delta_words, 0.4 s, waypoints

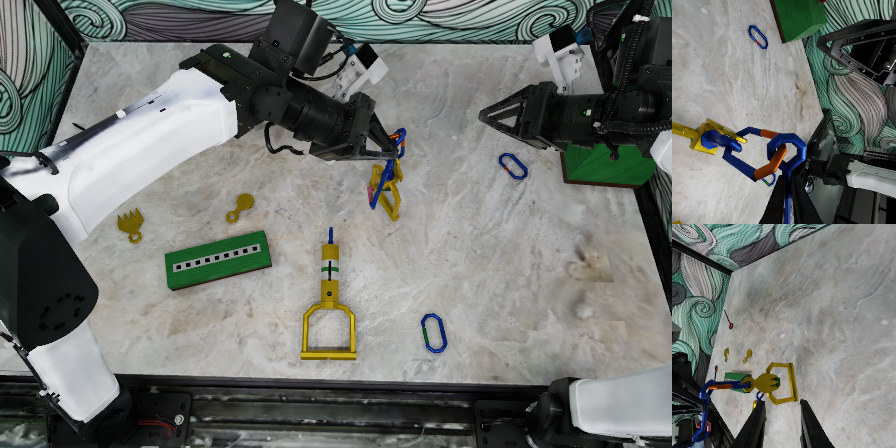R 213 490 390, -70 55 46, 69 69 22, 24. L 60 488 336, 82 58 -6, 52 -77 -37, 6. Camera 698, -2 91 42, 100 2 0

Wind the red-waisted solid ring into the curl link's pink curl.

R right 33 down 19 away 4 tipnear 19 cw 16 open 1 L right 56 down 16 away 9 tipnear 7 tipright 4 close 6
